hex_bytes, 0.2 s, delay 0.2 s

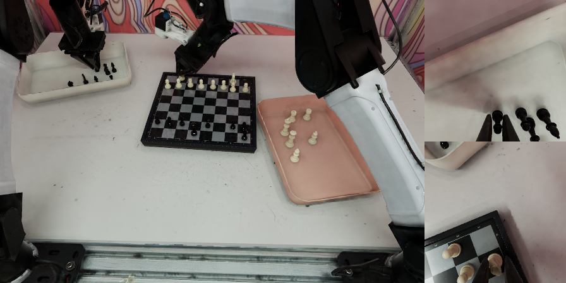R -77 433 621, -51 82 27, 47 0 88, 16. L -324 459 681, 1 98 18, 100 0 -8, 10. Camera 483, 0 75 66, 100 0 0

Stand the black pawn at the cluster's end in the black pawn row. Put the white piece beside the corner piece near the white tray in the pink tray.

7EC8008158057F7804FA78047FF7F3800800800FFF
